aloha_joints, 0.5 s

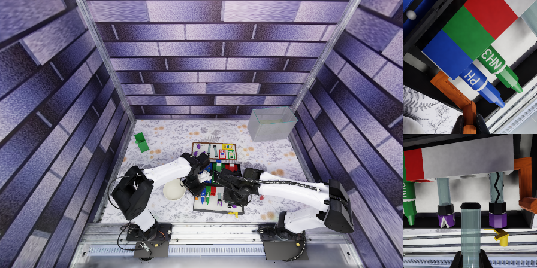R joints 65 80 60 -62 -3 76, 104 -67 113, 1 14 -99, -20 -97 -14, 16. L joints -45 92 61 -63 17 3, 150 89 74, -22 -15 -96, -71 -65 27, 14. Camera -143 68 886, 65 0 -76, 0 -100 0
[-0.790, 1.611, 1.069, -1.095, 0.292, 0.047, 0.15, 1.133, 1.399, 1.052, -1.086, -0.055, 1.332, 0.17]

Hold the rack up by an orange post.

[-0.736, 1.706, 1.178, -1.204, 0.365, 0.114, 0.00, 1.154, 1.442, 0.968, -0.970, -0.070, 1.317, 0.00]
